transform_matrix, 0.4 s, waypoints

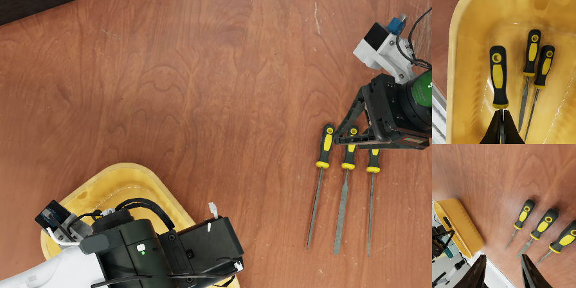R 374 -127 87, -28 56 -78, 20 -77 -61, 41. L 162 118 64, 3 22 -97, 87 -49 -9, 5. Camera 144 0 756, 28 5 -96, 18 -98 0
right matrix: 0.940 0.195 -0.280 0.374 0.324 -0.766 0.555 -0.127 -0.106 -0.612 -0.783 0.087; gripper: 0.041
left matrix: 0.500 0.866 0.029 0.162 0.841 -0.493 0.222 0.118 0.207 -0.087 -0.975 0.064; gripper: 0.005

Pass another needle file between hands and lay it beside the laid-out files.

right matrix: 0.920 0.251 -0.301 0.336 0.377 -0.778 0.502 -0.067 -0.108 -0.575 -0.811 0.119; gripper: 0.043
left matrix: 0.621 0.763 0.181 0.165 0.762 -0.641 0.091 0.114 0.186 0.081 -0.979 0.112; gripper: 0.000
